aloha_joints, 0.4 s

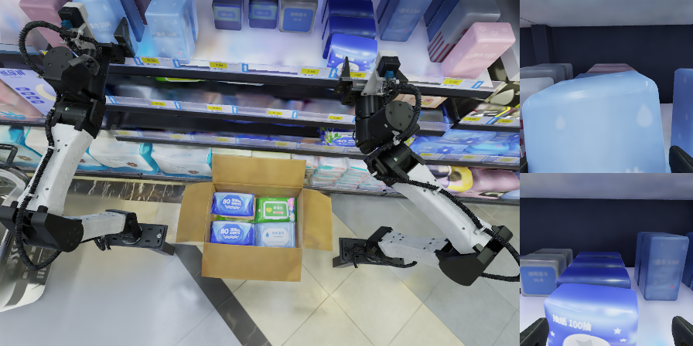R joints 43 68 71 11 42 -11, 338 -238 494, 98 0 18, 0 -100 2, 93. L joints -5 71 74 8 -5 2, 411 379 499, 98 0 19, 1 -100 -1, 93. Camera -149 -21 966, 39 1 -92, 7 -100 2
[-0.089, 1.239, 1.292, 0.134, -0.094, 0.030, 0.99, 0.758, 1.194, 1.237, 0.199, 0.740, -0.186, 0.99]

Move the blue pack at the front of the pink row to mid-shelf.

[-0.087, 1.251, 1.295, 0.132, -0.091, 0.021, 1.00, 0.758, 1.194, 1.237, 0.199, 0.740, -0.186, 1.00]
